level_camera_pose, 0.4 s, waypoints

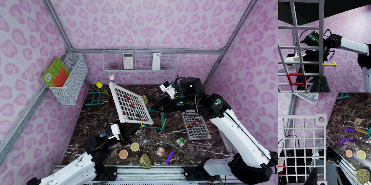R 71 487 301, -86 49 13, 50 80 34, 28. L -5 457 209, 82 -53 21, 35 18 -92, 3. Camera 886, -1 77 63, 100 1 0
R518622325414549513550580534028 L499614302582447521535518408003

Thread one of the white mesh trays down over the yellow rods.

R513623327414548514550580534028 L498615302581444520535518408000
